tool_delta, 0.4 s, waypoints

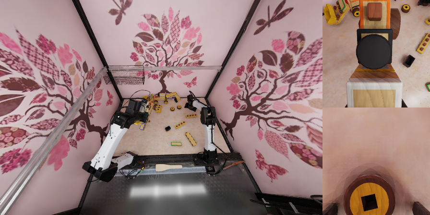R 363 855 704, 26 88 41, 87 -3 -49, 87. L -116 552 392, 27 74 62, 92 0 -39, 31. Camera 871, 0 77 64, 100 0 0

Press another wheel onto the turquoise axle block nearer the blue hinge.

R511494502504502500501 L501500500501500500469
